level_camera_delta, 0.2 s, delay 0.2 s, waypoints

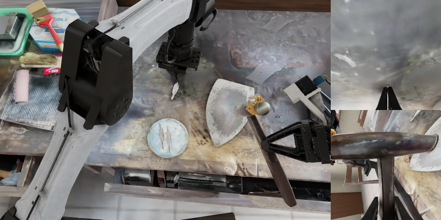R 182 455 132, -91 41 3, 38 82 42, 25. L 12 556 349, -4 99 -14, 97 1 -26, 4. Camera 570, -4 91 41, 100 4 0

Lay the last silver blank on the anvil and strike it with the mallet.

R500500501500500500475 L534458471501465499496
